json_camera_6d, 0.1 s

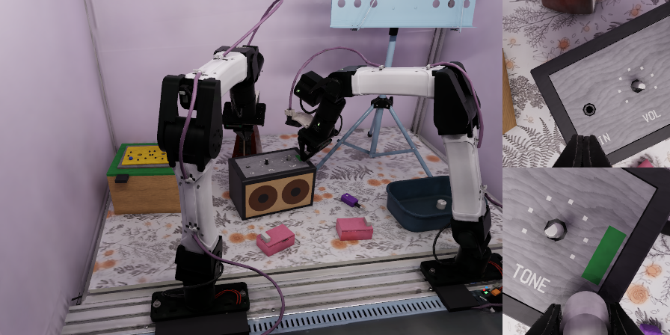R 154 -34 1081, -25 69 68, 66 -39 64, 23. L -14 -83 1019, 4 57 82, 99 6 -10, 0. Camera 688, 1 -85 -52
{"right": {"position": [0.154, -0.034, 1.081], "rotation": [-0.706, -0.612, 0.357, 0.664, -0.395, 0.636], "gripper": 0.023}, "left": {"position": [-0.014, -0.083, 1.019], "rotation": [0.107, -0.820, 0.563, 0.993, 0.064, -0.095], "gripper": 0.000}}

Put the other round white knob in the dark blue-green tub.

{"right": {"position": [0.182, -0.041, 1.078], "rotation": [-0.605, -0.723, 0.333, 0.737, -0.350, 0.579], "gripper": 0.019}, "left": {"position": [0.024, -0.088, 1.036], "rotation": [0.137, -0.826, 0.547, 0.989, 0.078, -0.130], "gripper": 0.000}}
